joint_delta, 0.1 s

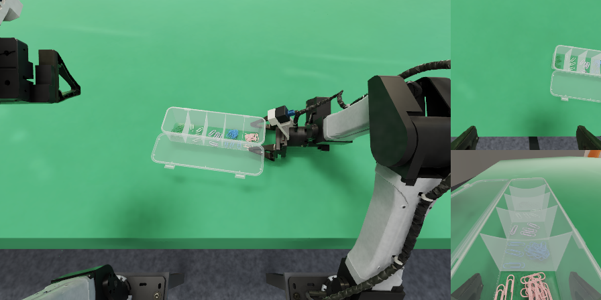R joints -2 130 61 2 -79 -65, 380 -77 29, 11 98 -18, 99 -11 -3, 81. L joints 13 78 99 -83 7 10, 282 274 322, 49 -1 -87, 1 -100 2, 93. Camera 54 7 568, 46 -1 -89, 0 -100 1

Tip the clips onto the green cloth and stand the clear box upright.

R498444528362542443489
